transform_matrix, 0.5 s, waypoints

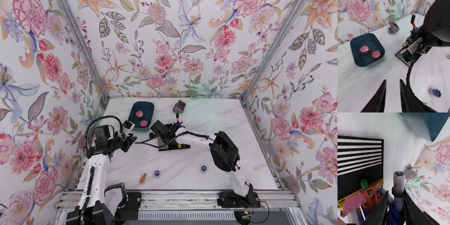R 373 56 103, 72 -8 -69, 69 21 69, 29. L 270 258 186, 64 -51 -57, -63 -78 0, 28. Camera -124 71 882, 63 -1 -77, 0 -100 1
right matrix: -0.085 0.689 0.720 0.373 0.974 0.208 -0.085 0.056 -0.208 0.694 -0.689 0.103; gripper: 0.029
left matrix: 0.449 -0.625 0.639 0.270 -0.355 -0.781 -0.514 0.258 0.820 0.004 -0.572 0.186; gripper: 0.028

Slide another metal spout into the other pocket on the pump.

right matrix: -0.088 0.679 0.729 0.346 0.976 0.205 -0.073 0.060 -0.199 0.705 -0.680 0.137
left matrix: 0.450 -0.625 0.638 0.270 -0.355 -0.781 -0.514 0.258 0.819 0.004 -0.573 0.186; gripper: 0.029
